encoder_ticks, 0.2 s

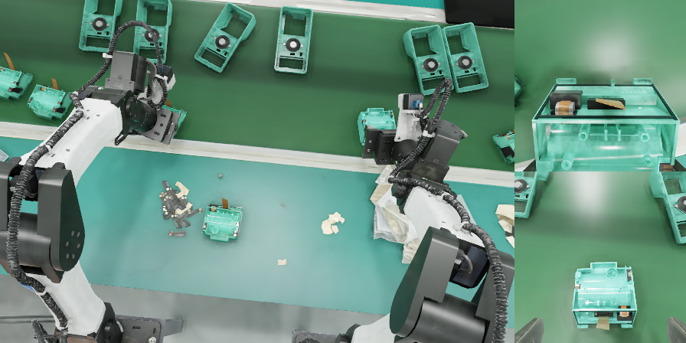R joints -15 103 52 13 -18 -13, 459 -302 87, 80 11 -59, 12 -99 -2, 93. L joints -2 114 79 -35 5 14, 443 198 53, 34 -10 -94, -30 -96 0, 72. Camera 66 -42 865, 33 2 -94, 9 -100 1
1875,3221,2635,2192,1841,1901,93,2020,3341,2944,1650,2107,2206,72

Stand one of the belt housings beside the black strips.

1875,3220,2638,2194,1840,1901,94,2018,3214,2807,1662,2094,2170,66
